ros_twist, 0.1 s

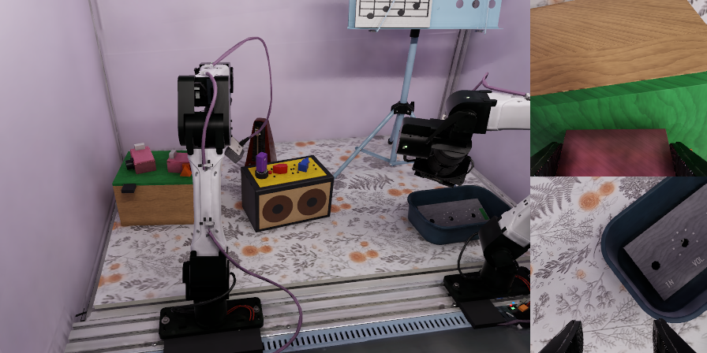R 168 -210 203, 61 -26 -75, -54 -83 -15, 34. L 392 308 156, 7 32 -94, -96 27 2, 52. Camera -568 289 688, 84 -13 -52, -15 -99 1

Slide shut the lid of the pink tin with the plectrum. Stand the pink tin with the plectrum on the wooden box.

right_twist: {linear: {x: 0.000, y: 0.000, z: 0.000}, angular: {x: 0.00, y: 0.00, z: 0.00}}
right_gripper: {position: 0.034}
left_twist: {linear: {x: 0.000, y: 0.000, z: 0.000}, angular: {x: 0.00, y: 0.00, z: 0.00}}
left_gripper: {position: 0.046}
